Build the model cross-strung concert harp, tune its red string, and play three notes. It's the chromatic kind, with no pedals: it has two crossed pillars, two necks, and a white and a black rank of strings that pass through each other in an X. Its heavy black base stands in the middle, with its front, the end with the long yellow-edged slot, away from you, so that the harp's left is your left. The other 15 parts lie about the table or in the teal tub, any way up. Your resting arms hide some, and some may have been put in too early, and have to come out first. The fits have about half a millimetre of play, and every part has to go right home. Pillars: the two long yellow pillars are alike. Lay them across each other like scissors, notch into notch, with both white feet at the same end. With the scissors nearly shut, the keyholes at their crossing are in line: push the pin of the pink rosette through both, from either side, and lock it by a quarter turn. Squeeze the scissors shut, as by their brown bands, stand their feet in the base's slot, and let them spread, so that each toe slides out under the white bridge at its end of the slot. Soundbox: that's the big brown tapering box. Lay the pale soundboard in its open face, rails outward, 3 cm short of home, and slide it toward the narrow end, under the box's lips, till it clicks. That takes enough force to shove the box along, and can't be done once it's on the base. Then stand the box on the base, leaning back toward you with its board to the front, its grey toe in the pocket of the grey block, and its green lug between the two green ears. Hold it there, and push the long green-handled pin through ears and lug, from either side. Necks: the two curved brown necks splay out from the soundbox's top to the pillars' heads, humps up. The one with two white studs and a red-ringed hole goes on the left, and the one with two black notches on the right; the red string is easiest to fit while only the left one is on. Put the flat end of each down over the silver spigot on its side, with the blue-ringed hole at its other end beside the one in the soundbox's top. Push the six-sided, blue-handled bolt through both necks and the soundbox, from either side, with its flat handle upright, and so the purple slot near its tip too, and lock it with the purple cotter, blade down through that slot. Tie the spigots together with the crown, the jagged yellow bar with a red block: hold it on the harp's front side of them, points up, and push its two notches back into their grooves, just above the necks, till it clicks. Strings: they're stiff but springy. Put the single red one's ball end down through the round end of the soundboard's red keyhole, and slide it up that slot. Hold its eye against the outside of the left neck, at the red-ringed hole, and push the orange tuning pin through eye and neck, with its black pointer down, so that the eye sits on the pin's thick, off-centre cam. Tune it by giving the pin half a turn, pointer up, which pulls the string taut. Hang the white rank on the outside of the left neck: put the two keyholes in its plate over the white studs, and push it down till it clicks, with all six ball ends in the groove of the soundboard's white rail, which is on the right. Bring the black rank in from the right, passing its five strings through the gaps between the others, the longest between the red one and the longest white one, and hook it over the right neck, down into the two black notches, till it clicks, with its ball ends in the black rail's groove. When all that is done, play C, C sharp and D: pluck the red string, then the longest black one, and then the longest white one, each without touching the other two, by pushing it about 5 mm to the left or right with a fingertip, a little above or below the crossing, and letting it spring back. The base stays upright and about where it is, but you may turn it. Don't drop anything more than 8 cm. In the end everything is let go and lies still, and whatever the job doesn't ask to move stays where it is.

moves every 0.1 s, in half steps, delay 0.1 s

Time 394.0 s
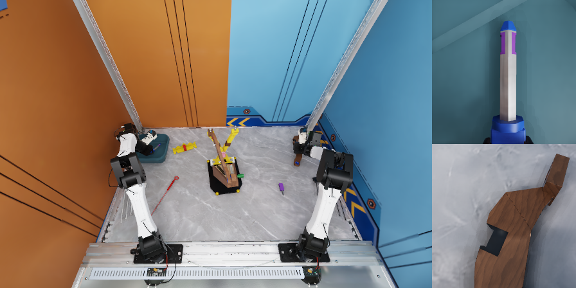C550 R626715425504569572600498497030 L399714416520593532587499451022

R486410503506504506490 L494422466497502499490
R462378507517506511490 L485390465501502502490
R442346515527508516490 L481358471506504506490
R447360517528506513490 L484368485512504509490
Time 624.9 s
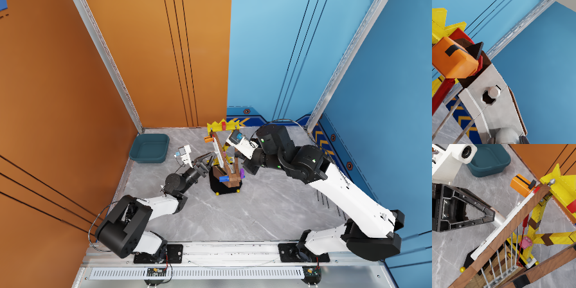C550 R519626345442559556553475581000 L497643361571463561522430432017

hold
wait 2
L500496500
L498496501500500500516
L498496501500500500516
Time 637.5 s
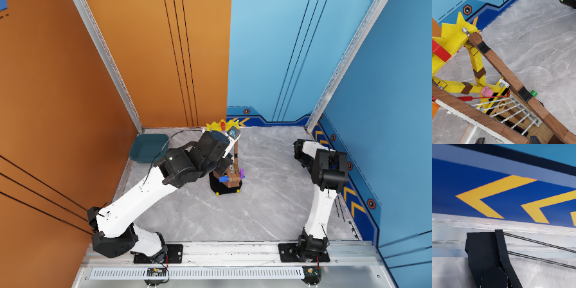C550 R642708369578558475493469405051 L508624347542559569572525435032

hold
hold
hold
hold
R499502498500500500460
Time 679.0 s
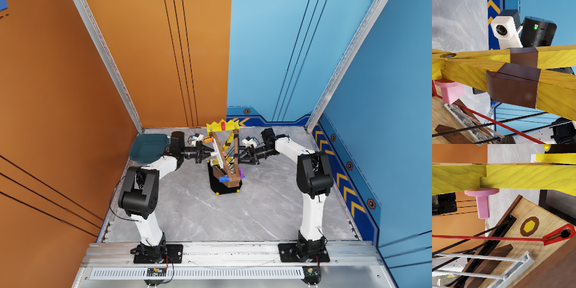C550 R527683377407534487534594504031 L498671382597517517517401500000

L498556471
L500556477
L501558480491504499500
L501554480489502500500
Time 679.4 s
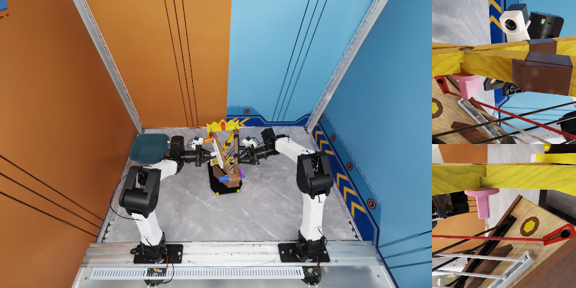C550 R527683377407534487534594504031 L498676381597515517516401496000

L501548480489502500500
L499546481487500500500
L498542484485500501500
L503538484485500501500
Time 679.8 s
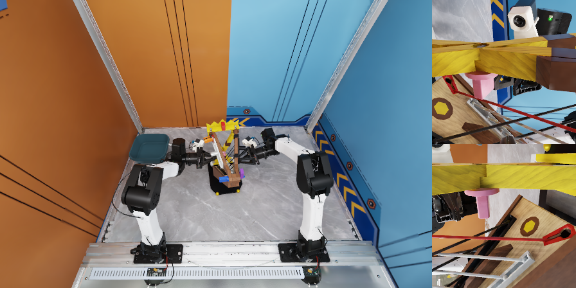C550 R527683377407534487534594504031 L499679380598515516516401495000

L507536485485500501500
L511536483484500502500
L508536486484500502500
L500534489484498502500
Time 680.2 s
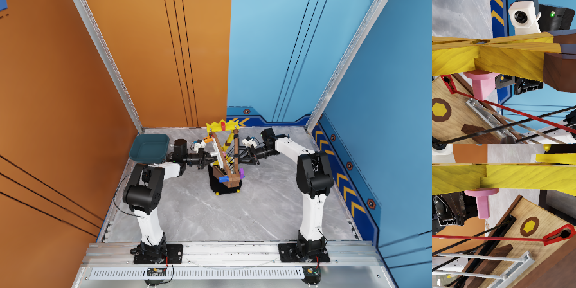C550 R527683377407534487534594504031 L501680379598515514516401495000

L495532491485496501500
L493530492486496503500
L493530492486496503500
L494532489486498503500
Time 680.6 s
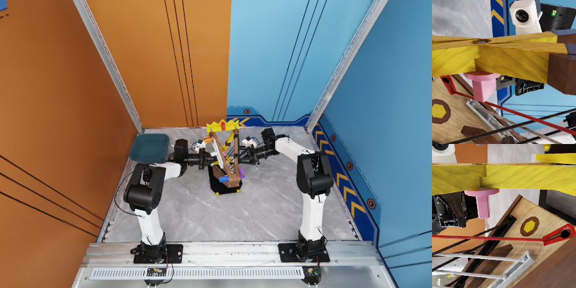C550 R527683377407534487534594504031 L502680379598515514515401495000

L494530489486498503500
L495522493488498502500
L497512497492498501500
L497506499
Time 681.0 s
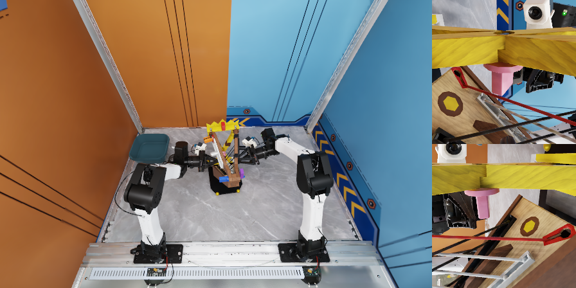C550 R527683377407534487534594504031 L502683378598516514516401500000

hold
hold
hold
hold
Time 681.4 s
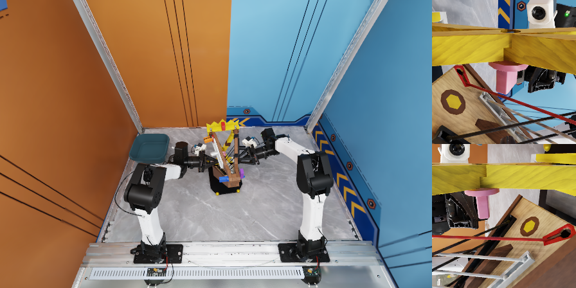C550 R527683377407534487534594504031 L501684378598517514516401502000

L508500499
L515500499
L519500499
L523498498
L523494498
L520490501506502498500
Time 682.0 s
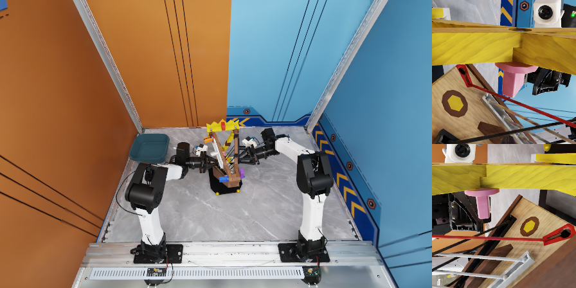C550 R527683377407534487534594504031 L503685377597518514517402505000

L520488501508502497500
L518488502508502497500
L518486504508500499500
L520486503508500499500
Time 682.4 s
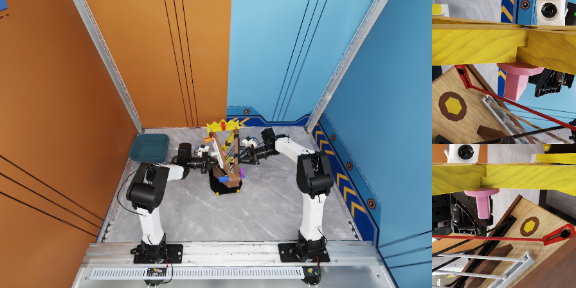C550 R527683377407534487534594504031 L505686377597518513517402506000

L518486502508502499500
L518486502508502499500
L516486503508502499500
L516486503508502499500
L516486503508502499500
L518486502508502497500
L516486503508502497500
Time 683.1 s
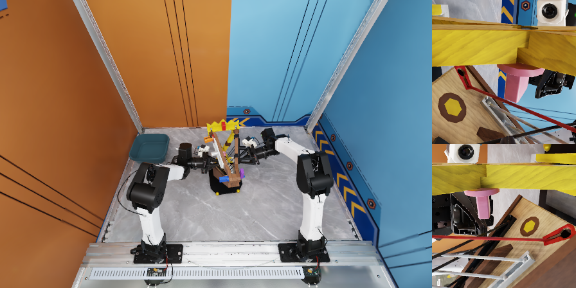C550 R527683377407534487534594504031 L506686377597518514517402506000

L513486502508502497500
L511486500508502497500
L511488500508502497500
L509488501506502498500
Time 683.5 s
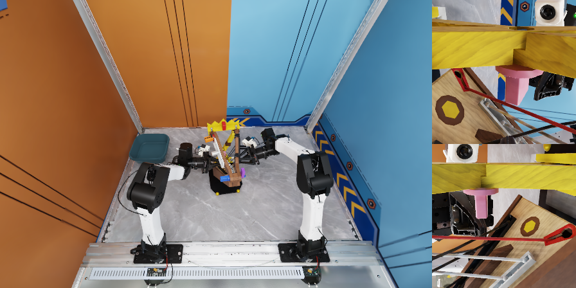C550 R527683377407534487534594504031 L506685377597518515517402505000

L508490499506502498500
L508490499
L508490499
L508492499
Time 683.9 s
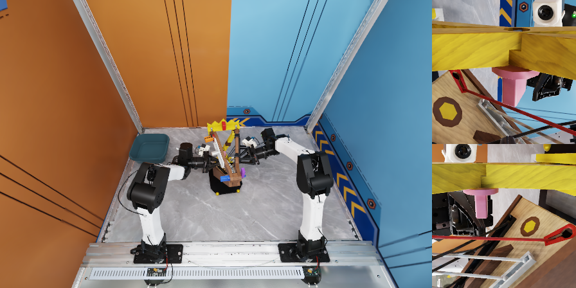C550 R527683377407534487534594504031 L506685377597517515517402504000

L506492498
L506492498
L506494498
L506494498
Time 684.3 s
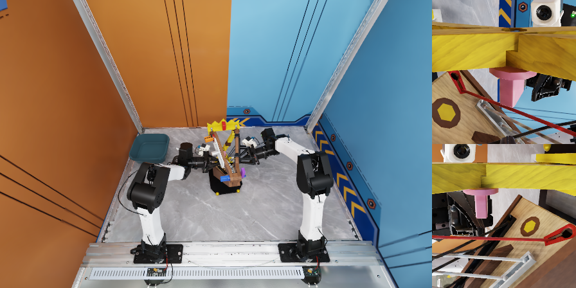C550 R527683377407534487534594504031 L506685377597517515517401503000

L506494498
L506494498
L506494498
L506496498
L504496499
L504496499
L503496497
L503496497
L503498497
L503498497
L503498497
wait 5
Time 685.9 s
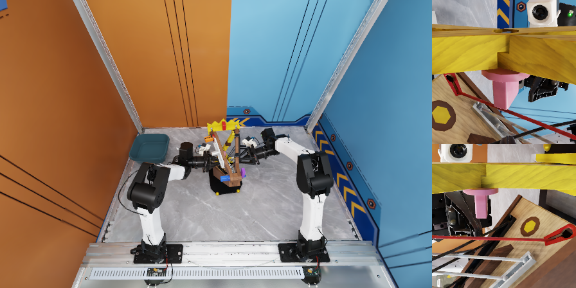C550 R527683377407534487534594504031 L507684378598516515516401502000

hold
R500498500500500500469 L471500498
R500498500500500500469 L442502498
R500498500500500500488 L429502498
L420504495
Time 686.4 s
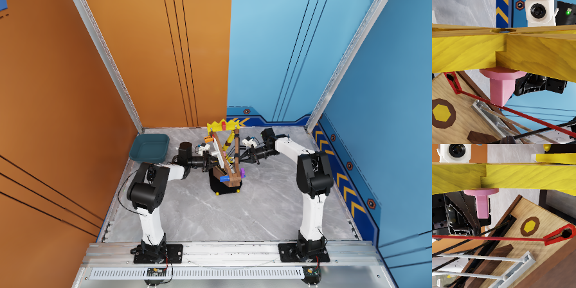C550 R527683377407534487534594504000 L505684378598516514516401501000

L416500490
L434496488
R496498499 L440492481
R491498499 L446490479
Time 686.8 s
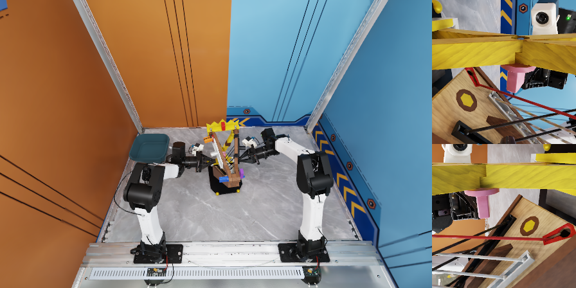C550 R527683377407534487534594504000 L497685379597517515517401501000

R491498499 L450490480
R485500499 L451490482
R481500501 L453492483
R484500502 L460490483
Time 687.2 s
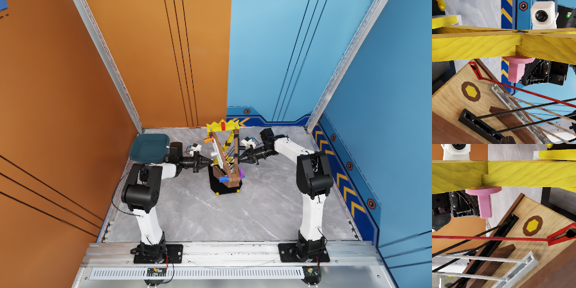C550 R526683376407534486534594503000 L494685378598517513517401500000

R484500504 L465490485
R485500505 L469488486
R485500505 L470488488
R485500505 L470486488
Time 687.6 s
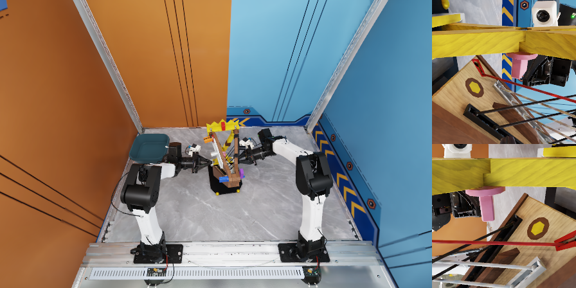C550 R523683375407534486534594503000 L493686377598517513517402501000

R483498506 L470486488
R488498507 L474490488
R490498508 L487498488
R494500506 L497506491
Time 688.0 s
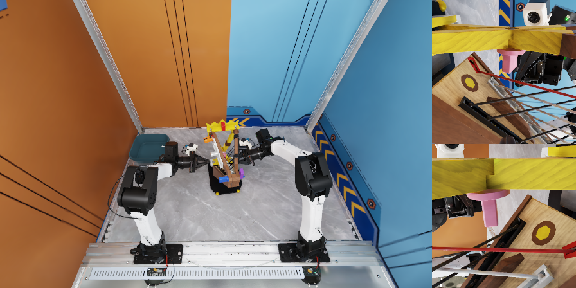C550 R521683375407534486534594503000 L490683377598516514516401500000

R496500508 L501508496
R498500507 L500504500
R498500507
R498500507
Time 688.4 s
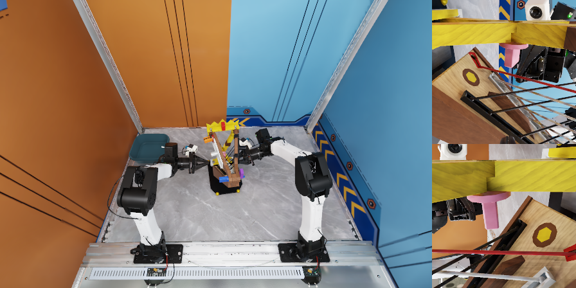C550 R520683375407534486534594503000 L490684376598516513516401502000

R499500504
hold
hold
hold
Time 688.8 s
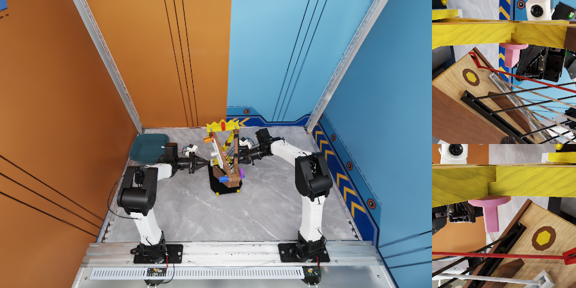C550 R520683376407534487534594504000 L490684376598516513516401502000

hold
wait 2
R490500497
R481500494
R483500495
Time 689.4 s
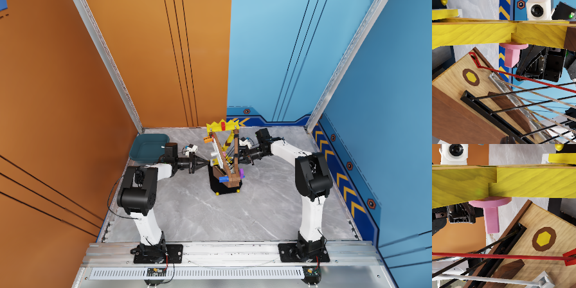C550 R520683376407535487534594504000 L490684376598516513516401502000

R484498497
R487498500
R487498500
R485498499
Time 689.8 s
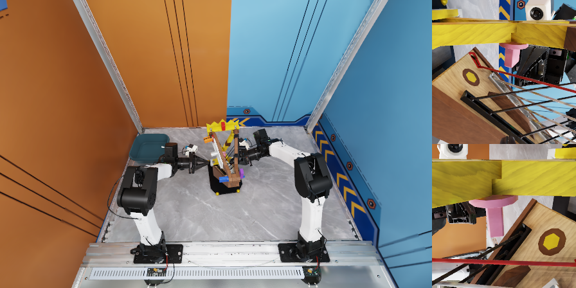C550 R517683374407535487534594504000 L490684376598516513516401502000

R485498499
R487498500
R487500500
R485500499
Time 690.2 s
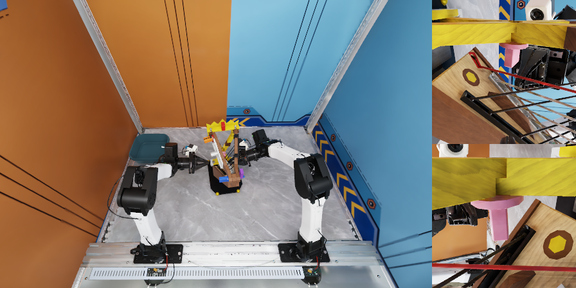C550 R516683374407535487535594503000 L490684376598516513516401502000

R487500498
R487500498
R489500498
R489500498
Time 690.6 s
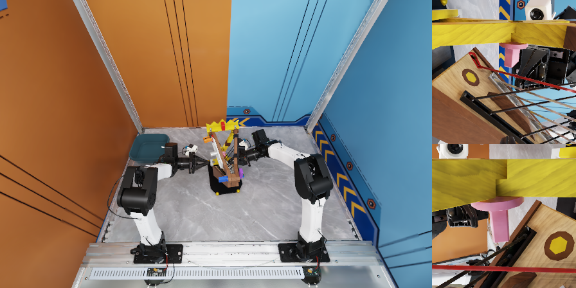C550 R515683374407535488535594502000 L490684376598516513516401501000

R489500498
R489500498
R489500498
R490500497
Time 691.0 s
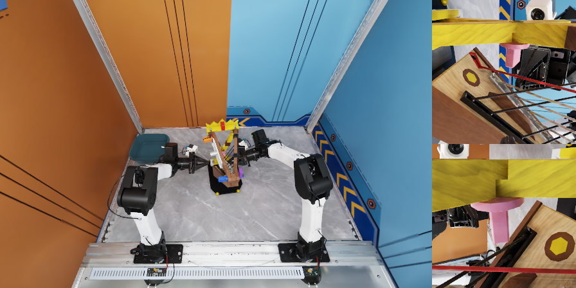C550 R515683374407535488535594503000 L490684376598516513516401502000

R493500498
R495500498
R495500498
R495500498
R495500498
R495500498
R497500497
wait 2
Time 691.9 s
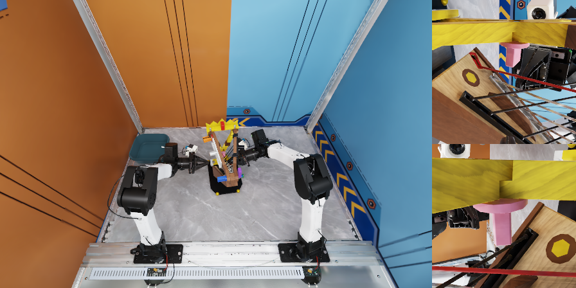C550 R515683374407535488535594504000 L490684376598516513516401502000

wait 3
R527502505
R556502514
R570502517
R583504517494500500500
R589514517489502500500
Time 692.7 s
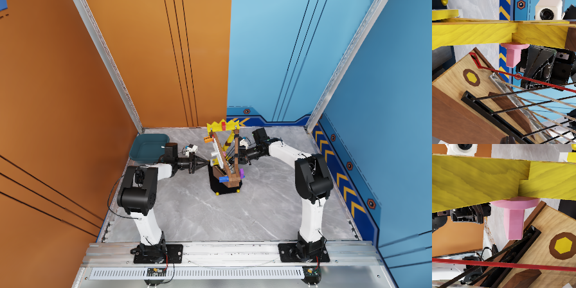C550 R517681374407535487534593510000 L490684376598516513516401502000

R586522513485504499500
R575520507483504500500
R563516503484504502500
R557512505484504502500
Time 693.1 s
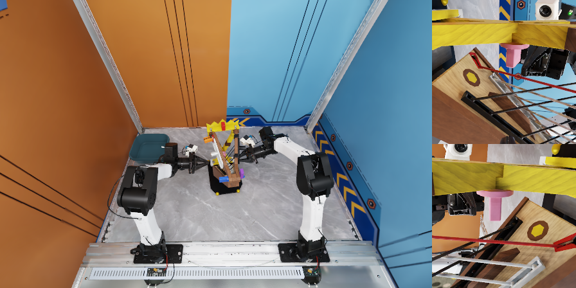C550 R525682376408537487536593511000 L490684376598516513516401502000

R554510508486506503500
R550510509486506503500
R550510507484506504500
R548510510484506504500
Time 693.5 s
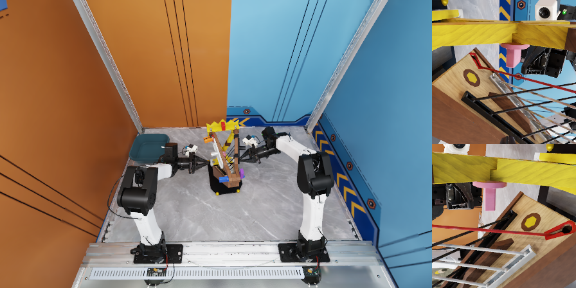C550 R529682376408537486536593512000 L490684376598516513516401502000

R548510510484508504500
R546510509482508504500
R543508508482508504500
R537508508482508504500
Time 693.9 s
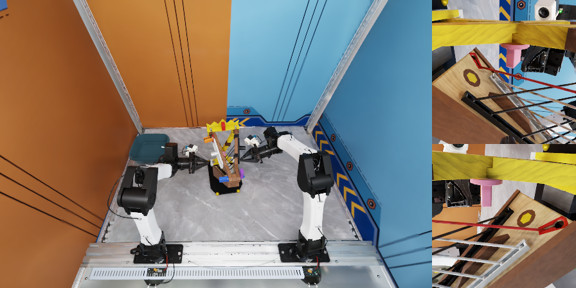C550 R531682376408537486536593512000 L490684376598516513516401502000

R535508509484508504500
R533508509484508504500
R533508509484508504500
R529506509484508504500
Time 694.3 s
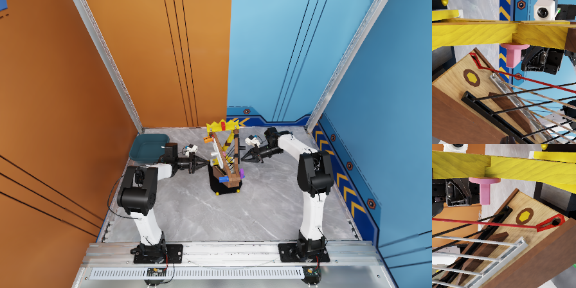C550 R532682377408537486536593511000 L490684376598516513516401502000

R517504500488504502500
R505498496492500503500
R498496494
hold
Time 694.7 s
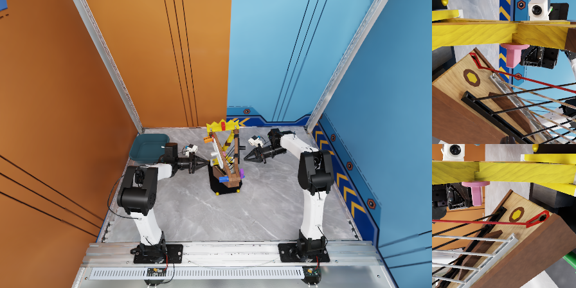C550 R536683378407535487534594505000 L490684376598516513516401502000

hold
hold
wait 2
R511504502501500497540 L487500498500500500540
R523504504501502497540 L475500496500500500540
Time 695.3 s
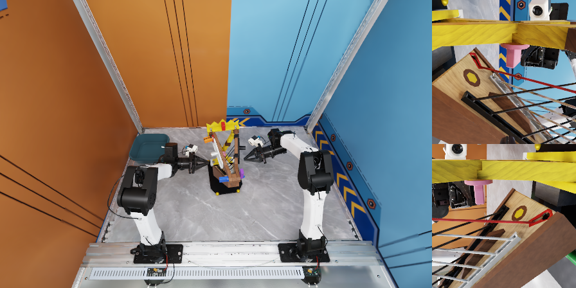C550 R536683378407534486534594505007 L490684376598516513516401502006

R532502505501502497540 L464500494500500500540
R538502505499502498540 L464498490500502500540
R536502504499500498534 L469490486502506499534
R523502500499498498514 L484486485503508497516
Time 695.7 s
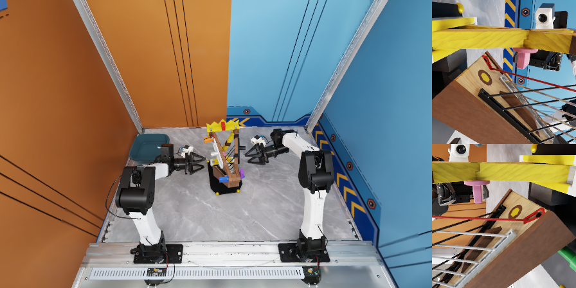C550 R539683379407534487534594505072 L484686377597518517518402504071

R518502496 L488482483503510497500
R517502494 L489484481502510495500
R520502497 L486482484502508495500
R523504498 L485484482500508494500
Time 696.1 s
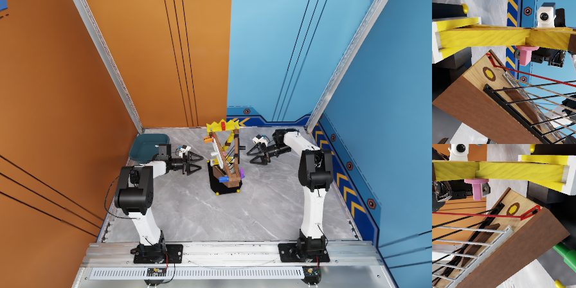C550 R542683379407533486533594506079 L481686376597519516519402503080

R523504498 L488484483500508494500
R520504497 L490484484500508494500
R514504497 L495486485499506492500
R509504497 L498488484499506492500
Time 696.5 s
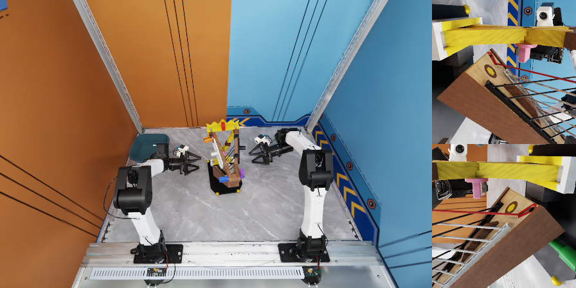C550 R544683380407533487532594506079 L478685376597520516520402502080

R507506495 L503488484499506492500
R507506495498500494500 L503488486499506492500
R507506495498500494500 L503488486497506492500
R508506497 L503488486497506492500
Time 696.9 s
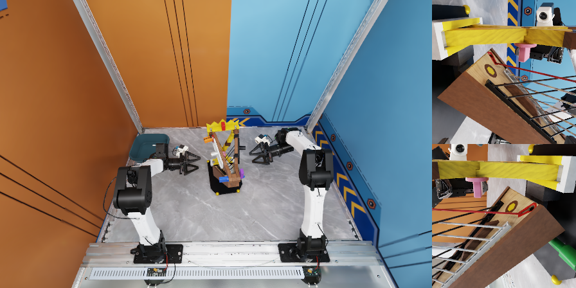C550 R544682379406533487532594506079 L478685376597520516520402502080

R507506495 L503490486498506494500
R505504496 L503492490499504496500
R503504497 L501494496
L500494500
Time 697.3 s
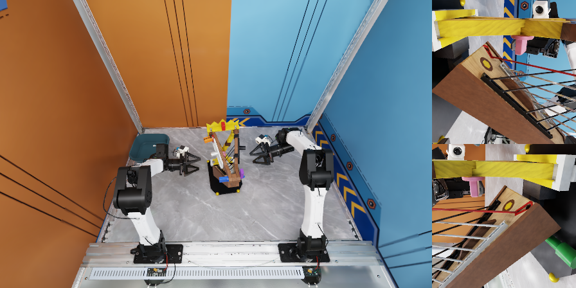C550 R545683379407534487534594506079 L478685374598517514517402503080

L501494502
L499494504
L499496504
L499498503
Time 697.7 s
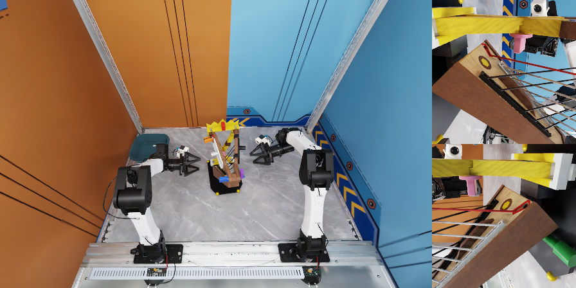C550 R545683379407535486535594506079 L478684374598517513517401503080

hold
hold
hold
hold
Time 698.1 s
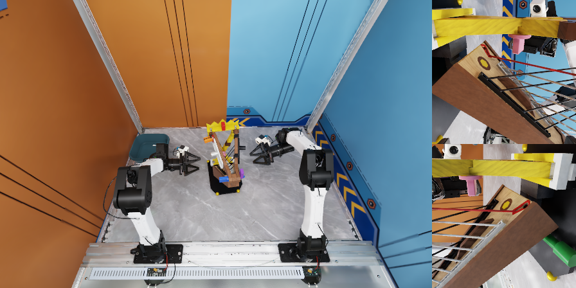C550 R545683379407535486535594506079 L478684374598517513517401502080

hold
hold
hold
hold
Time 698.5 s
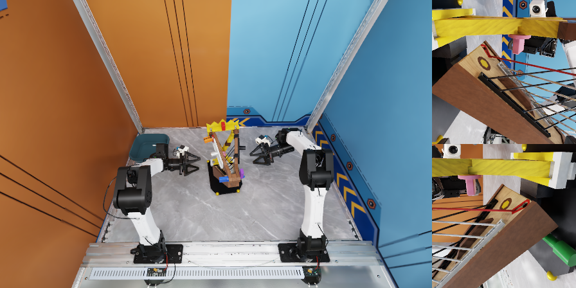C550 R545684379407535486535594505079 L478684374598517513517401502080

hold
hold
hold
hold
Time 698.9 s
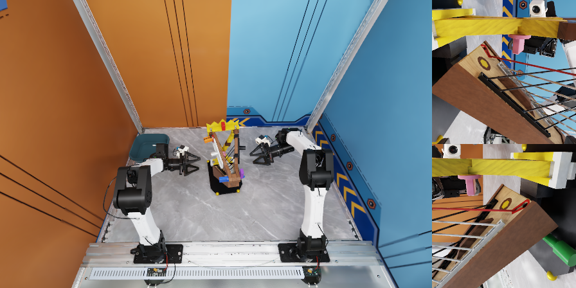C550 R545684379407535486535594505079 L478684374598517513517401502080

done
